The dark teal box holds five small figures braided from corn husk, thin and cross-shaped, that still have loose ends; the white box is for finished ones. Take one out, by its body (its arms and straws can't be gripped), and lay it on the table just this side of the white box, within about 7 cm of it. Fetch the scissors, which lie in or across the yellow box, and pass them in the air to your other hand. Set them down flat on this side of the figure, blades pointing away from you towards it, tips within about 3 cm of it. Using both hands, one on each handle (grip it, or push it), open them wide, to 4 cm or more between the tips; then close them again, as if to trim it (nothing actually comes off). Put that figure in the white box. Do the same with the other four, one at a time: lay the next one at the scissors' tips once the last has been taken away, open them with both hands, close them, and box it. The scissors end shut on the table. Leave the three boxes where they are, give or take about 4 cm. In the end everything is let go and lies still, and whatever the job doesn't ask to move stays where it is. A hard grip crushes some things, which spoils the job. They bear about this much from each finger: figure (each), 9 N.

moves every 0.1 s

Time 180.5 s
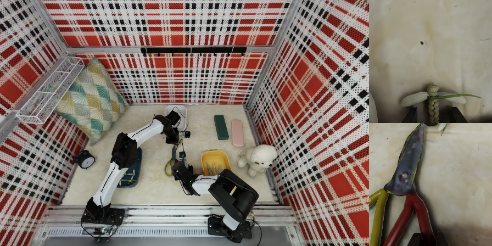C552 R492722340479569569597509520013 L487722380531595504492507401029

L497529493497499504485
L497528493497499504485
L497521495499499504487
L497513498501498503495
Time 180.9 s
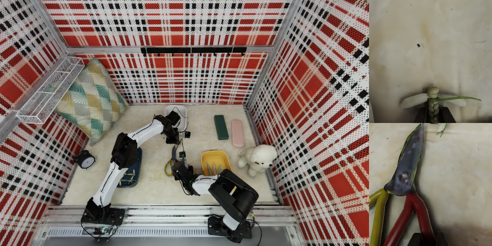C552 R492722340479569569597509520013 L488722380532595503492505400012

L497509498501499504500
L496506498501499504500
L497476499503497502500
L498445500504495500500
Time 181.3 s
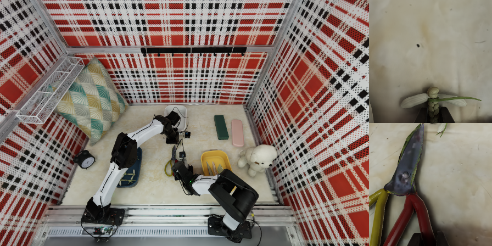C552 R492722340479569569597509520013 L488722379532595502492505400011

L495416505505478491500
L493391510506462481500
L488415531501451479500
L488450556496446478500
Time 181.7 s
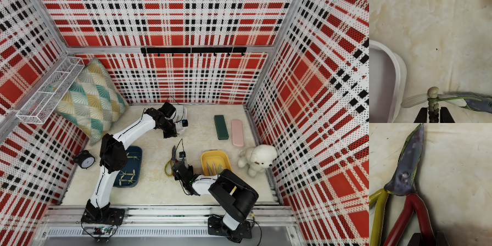C552 R492722340479569569597509520013 L486699379539591513516507402011

L488486580494445479500
L486509586491445481500
L500528583495446478500
L513533581502446474500
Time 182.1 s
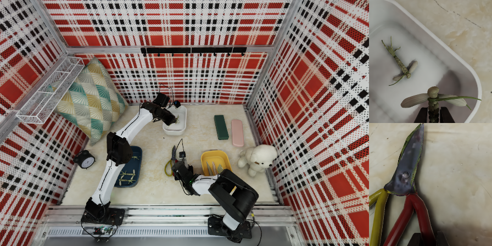C552 R492722340479569569597509520013 L483699407545583534568492427011

L517539559503456479500
L518540546505465484500
L515535525504480491500
L512528511503490496500
